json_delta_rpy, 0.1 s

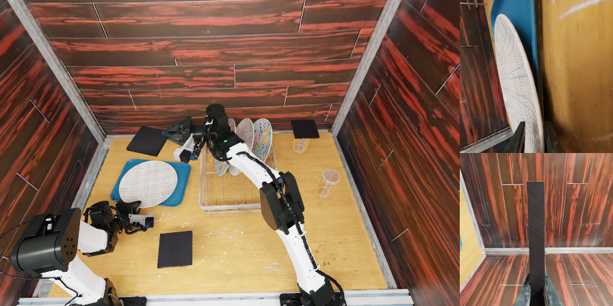R 450 143 326, -1 100 0, 0 0 100, 12. L 353 304 29, 82 -27 -51, -49 14 -86, 20. Camera -110 -69 898, 64 0 -77, -2 -100 -2

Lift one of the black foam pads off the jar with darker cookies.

{"right": {"grip": 0.00}, "left": {"position": {"x": -10.0, "y": 0.8, "z": 3.1}, "rotation": {"roll": -0.4, "pitch": 0.6, "yaw": -0.1}, "grip": 0.30}}
